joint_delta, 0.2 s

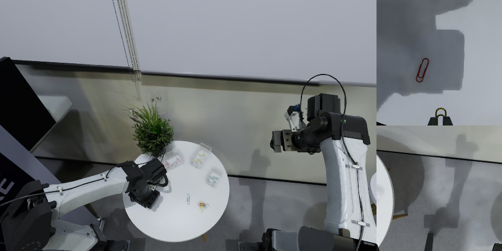R joints -12 76 98 -84 -6 -11, 270 -352 312, 49 -1 -87, 0 -100 1, 92. L joints -46 79 50 -56 -1 -18, 163 145 67, 6 -4 -100, -47 -88 0, 7. Camera -123 -11 806, 70 0 -72, 1 -100 1

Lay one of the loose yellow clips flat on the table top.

L383628604508488209495
